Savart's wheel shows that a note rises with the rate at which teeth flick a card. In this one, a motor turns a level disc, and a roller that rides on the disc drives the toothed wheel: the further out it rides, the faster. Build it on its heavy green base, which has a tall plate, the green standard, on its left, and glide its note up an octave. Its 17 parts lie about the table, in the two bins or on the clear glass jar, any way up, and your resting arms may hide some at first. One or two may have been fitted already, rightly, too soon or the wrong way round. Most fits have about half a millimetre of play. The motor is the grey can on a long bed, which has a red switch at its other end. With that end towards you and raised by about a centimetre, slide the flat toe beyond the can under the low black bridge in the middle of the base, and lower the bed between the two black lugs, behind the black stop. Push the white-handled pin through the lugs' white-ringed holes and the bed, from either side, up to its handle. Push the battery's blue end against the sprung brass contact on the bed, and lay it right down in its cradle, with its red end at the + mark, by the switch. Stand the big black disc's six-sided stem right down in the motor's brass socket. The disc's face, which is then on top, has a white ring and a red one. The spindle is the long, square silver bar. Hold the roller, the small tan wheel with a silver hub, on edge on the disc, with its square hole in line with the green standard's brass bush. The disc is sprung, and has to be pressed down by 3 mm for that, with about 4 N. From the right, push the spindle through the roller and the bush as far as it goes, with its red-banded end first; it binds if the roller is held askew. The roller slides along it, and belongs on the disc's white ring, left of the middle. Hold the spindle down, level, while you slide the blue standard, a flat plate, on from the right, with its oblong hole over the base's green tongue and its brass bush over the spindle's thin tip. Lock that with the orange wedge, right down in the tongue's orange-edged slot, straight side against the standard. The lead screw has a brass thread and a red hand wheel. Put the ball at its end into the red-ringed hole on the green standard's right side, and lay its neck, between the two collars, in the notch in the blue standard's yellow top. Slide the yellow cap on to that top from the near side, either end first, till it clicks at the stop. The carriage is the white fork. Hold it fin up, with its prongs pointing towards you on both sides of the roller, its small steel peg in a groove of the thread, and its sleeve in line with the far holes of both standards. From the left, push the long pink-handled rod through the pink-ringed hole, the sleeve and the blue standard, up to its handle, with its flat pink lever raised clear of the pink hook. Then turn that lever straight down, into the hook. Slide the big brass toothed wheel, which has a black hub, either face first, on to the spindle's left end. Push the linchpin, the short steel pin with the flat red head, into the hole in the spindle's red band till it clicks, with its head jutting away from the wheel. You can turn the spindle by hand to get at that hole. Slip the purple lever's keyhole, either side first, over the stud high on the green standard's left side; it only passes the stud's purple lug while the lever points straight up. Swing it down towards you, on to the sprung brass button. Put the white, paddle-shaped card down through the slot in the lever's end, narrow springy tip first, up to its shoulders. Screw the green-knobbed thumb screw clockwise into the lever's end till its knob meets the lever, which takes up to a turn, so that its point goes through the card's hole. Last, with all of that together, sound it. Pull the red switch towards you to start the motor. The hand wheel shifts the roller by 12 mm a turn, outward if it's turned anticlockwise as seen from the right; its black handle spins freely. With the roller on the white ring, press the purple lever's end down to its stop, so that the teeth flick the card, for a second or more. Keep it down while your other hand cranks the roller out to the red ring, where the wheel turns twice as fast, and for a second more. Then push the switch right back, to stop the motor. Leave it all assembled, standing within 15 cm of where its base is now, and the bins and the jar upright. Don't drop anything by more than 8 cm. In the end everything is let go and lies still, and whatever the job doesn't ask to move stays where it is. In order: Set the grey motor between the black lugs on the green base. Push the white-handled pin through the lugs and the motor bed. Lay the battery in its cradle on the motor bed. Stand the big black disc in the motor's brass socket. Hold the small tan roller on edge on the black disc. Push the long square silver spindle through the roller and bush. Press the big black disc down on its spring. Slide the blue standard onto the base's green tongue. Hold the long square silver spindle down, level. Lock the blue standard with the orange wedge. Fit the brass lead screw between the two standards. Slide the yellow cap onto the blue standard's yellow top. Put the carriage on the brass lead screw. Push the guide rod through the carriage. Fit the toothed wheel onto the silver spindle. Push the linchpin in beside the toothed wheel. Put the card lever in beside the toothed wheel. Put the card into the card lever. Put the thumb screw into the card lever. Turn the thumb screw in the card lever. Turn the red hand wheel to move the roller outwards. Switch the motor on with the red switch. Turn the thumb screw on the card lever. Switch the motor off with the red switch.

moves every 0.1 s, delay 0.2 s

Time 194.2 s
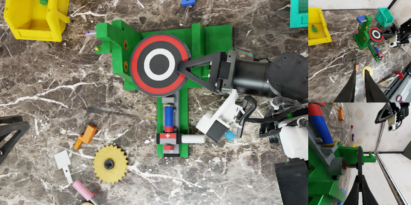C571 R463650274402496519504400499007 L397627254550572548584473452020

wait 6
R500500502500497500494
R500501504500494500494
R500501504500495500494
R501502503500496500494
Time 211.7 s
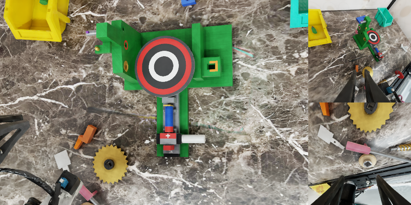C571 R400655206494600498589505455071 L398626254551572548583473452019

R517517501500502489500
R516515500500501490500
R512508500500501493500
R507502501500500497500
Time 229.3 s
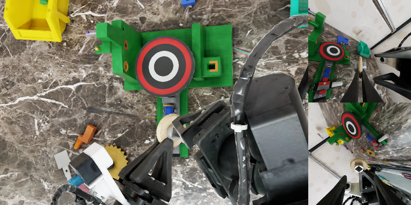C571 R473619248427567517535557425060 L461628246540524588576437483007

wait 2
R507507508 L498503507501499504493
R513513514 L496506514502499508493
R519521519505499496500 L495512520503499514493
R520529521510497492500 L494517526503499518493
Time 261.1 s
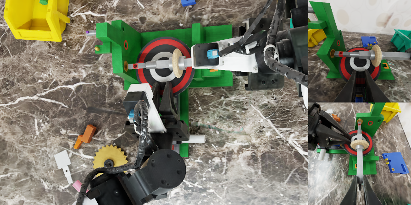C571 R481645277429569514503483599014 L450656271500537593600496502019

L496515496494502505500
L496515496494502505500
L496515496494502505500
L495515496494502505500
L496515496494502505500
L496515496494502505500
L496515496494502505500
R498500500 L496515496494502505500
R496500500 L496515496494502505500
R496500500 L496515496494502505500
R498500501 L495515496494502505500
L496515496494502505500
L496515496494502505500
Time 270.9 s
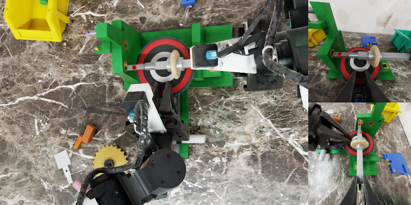C571 R481645276429569513503484599014 L450656271500537593600496502020

L496515496494502505500
L496515496494502505500
L496515496494502505500
L496515496494502505500
L495515496494502505500
L496515496494502505500
L496515496494502505500
L496515496494502505500
L496515496494502505500
L495515496494502505500
L496515496494502505500
L496515496494502505500
L496515496494502505500
L496515496494502505500
R498500500 L496515496494502505500
R496500500 L496515496494502505500
R496500500 L496515496494502505500
R496500500 L496515496494502505500
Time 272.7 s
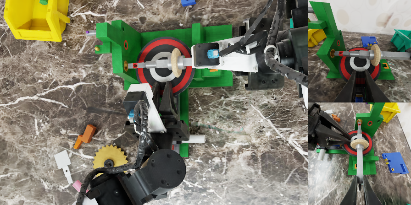C571 R481645277429569514503483598014 L450656271500537593600496502020

R497500499 L495515496494502505500
R498500499 L495515496494502505500
R498500499 L496515496494502505500
R498500499 L496515496494502505500
R498500499 L496515496494502505500
L496515496494502505500
L495515496494502505500
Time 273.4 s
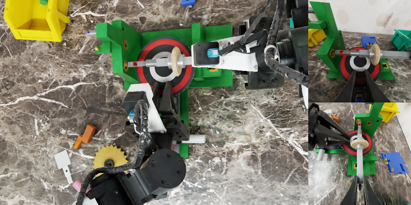C571 R481645277429569515504483598014 L450656271500537593600496502020

L496515496494502505500
L496515496494502505500
L496515496494502505500
L495515496494502505500
R497500499 L496515496494502505500
R495500499 L496515496494502505500
R495500500 L495515496494502505500
R497501500 L496515496494502505500
L496515496494502505500
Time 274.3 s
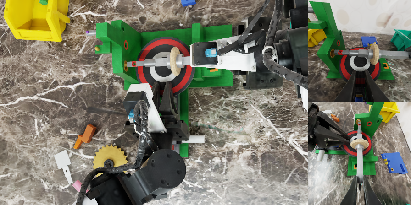C571 R480645277429569515503483598014 L450656271500537593600496502020

L495515496494502505500
L495515496494502505500
L496515496494502505500
L495515496494502505500
L496515496494502505500
L496515496494502505500
L496515496494502505500
L496515496494502505500
L496515496494502505500
L495515496494502505500
R498501500 L496515496494502505500
R496501500 L496515496494502505500
R495501499 L496515496494502505500
R493501499 L496515496494502505500
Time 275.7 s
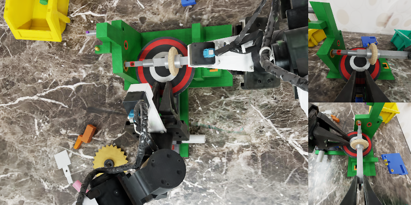C571 R480645277429569515504483598014 L450656271500537593600496502020

R494501499 L496515496494502505500
R494500498 L495515496494502505500
R494500498 L496515496494502505500
R494499498 L496515496494502505500
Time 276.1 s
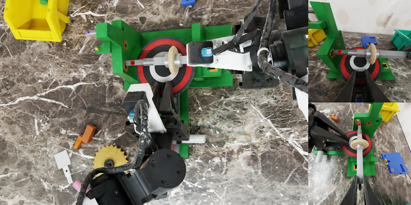C571 R480645277430570515504483598014 L450656271500537593600496502020

R494499498 L495515496494502505500
R494499498 L496515496494502505500
R494499498 L496515496494502505500
R494499498 L496515496494502505500
R495499498 L496515496494502505500
R495499499 L496515496494502505500
R495499499 L496515496494502505500
R495499499 L496515496494502505500
R495499499 L496515496494502505500
R495499499 L496515496494502505500
R496499499 L496515496494502505500
R496499499 L496515496494502505500
R496499499 L496515496494502505500
R496499499 L495515496494502505500
R496499499 L496515496494502505500
R496499499 L496515496494502505500
R496499499 L496515496494502505500
R496499499 L496515496494502505500
R496499499 L495515496494502505500
R496499499 L496515496494502505500
R498499499 L496515496494502505500
R501499498 L496515496494502505500
R504499498 L496515496494502505500
R506499497 L496515496494502505500
R507499497 L496515496494502505500
R507499497499498502490 L496515496494502505500
R507499497 L496515496494502505500
R507499496 L496515496494502505500
R507499496 L495515496494502505500
R507499496 L496515496494502505500
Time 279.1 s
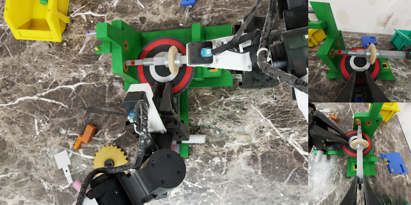C571 R480645278430570516504482598014 L450656271500537593600496502020

R507500496 L496515496494502505500
R506501497 L495515496494502505500
R506502500 L496515496494502505500
R505502502 L496515496494502505500
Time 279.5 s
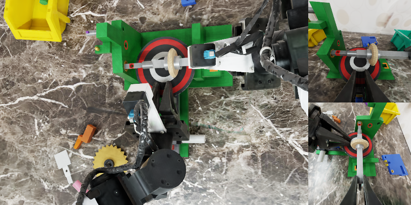C571 R480645276428568514502482598014 L450656271500537593600496502020

R503502502 L495515496494502505500
R503502503 L495515496494502505500
R503502503 L496515496494502505500
R503502503 L496515496494502505500
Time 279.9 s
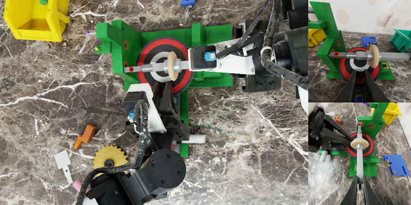C571 R480644276427568512502483599014 L450656271500537593600496502020

R503502503 L496515496494502505500
R503502503 L496515496494502505500
R502502502 L495515496494502505500
R502502502 L496515496494502505500
R501502501 L496515496494502505500
R501503501 L495515496494502505500
R501503501 L496515496494502505500
R501503501 L496515496494502505500
R501503501 L496515496494502505500
R501502501 L496515496494502505500
R501502501 L496515496494502505500
R501502501 L496515496494502505500
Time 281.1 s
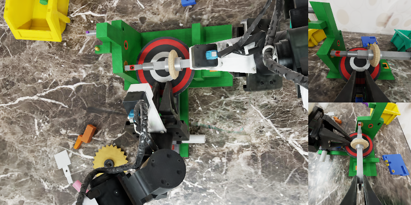C571 R480644276428568513502483599014 L450656271500537593600496502020

L496515496494502505500
L496515496494502505500
L496515496494502505500
L496515496494502505500
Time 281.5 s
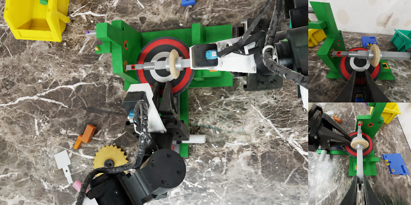C571 R480645276428568513502483599014 L450656271500537593600496502020

L496515496494502505500
L495515496494502505500
L496515496494502505500
R499500501 L496515496494502505500
R499501502501501500490 L496515496494502505500
R499501501 L495515496494502505500
L496515496494502505500
R499501498 L496515496494502505500
R499502497 L496515496494502505500
R499502496 L496515496494502505500
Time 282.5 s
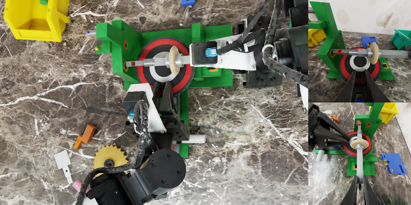C571 R480645278428568515503482598014 L450656271500537593600496502020

R499502496 L495515496494502505500
R500502496 L495515496494502505500
R500501497 L496515496494502505500
R500499498 L496515496494502505500
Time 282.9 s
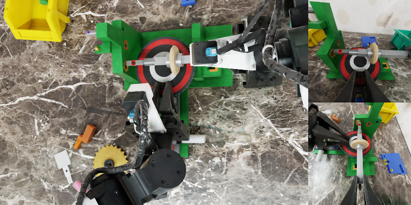C571 R480645277428568515503483598014 L450656271500537593600496502020

R500498499 L496515496494502505500
R500498499 L495515496494502505500
R500498499 L495515496494502505500
R500498499 L496515496494502505500
R500498499 L496515496494502505500
R500498499 L496515496494502505500
R500498499 L496515496494502505500
R500498499 L496515496494502505500
R500498499 L495515496494502505500
R498498499 L495515496494502505500
R496498500 L496515496494502505500
R497498500 L496515496494502505500
R497498500 L496515496494502505500
R497498500 L496515496494502505500
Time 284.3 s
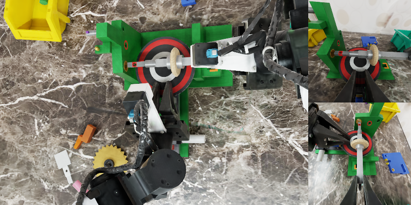C571 R481646277429568514504483599014 L450656271500537593600496502020

R497498500 L495515496494502505500
R497498501 L496515496494502505500
R497498501 L496515496494502505500
R498498501 L496515496494502505500
R498498501 L496515496494502505500
R499498501 L496515496494502505500
